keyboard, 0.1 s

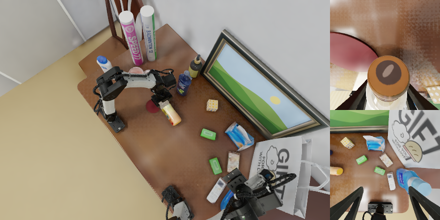R 311 763 -77, 36 88 31, 65 1 -76, 94. L -7 1049 341, 18 94 -29, 82 2 58, 65. Camera 1083, 0 96 28, 100 0 0

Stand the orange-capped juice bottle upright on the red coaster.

L> r13 w5 i1 l2 x11
